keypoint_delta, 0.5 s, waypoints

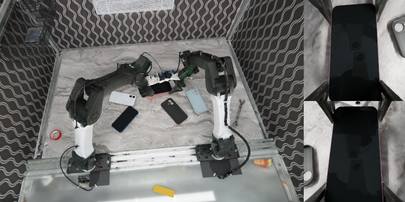R 76 833 516, -71 66 -26, -34 2 94, 75. L -27 798 481, 35 92 18, 29 8 -95, 71. Camera 848, -2 89 46, 100 2 0

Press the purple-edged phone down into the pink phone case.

R500500500487502540514501463 L498509501496499497497506489
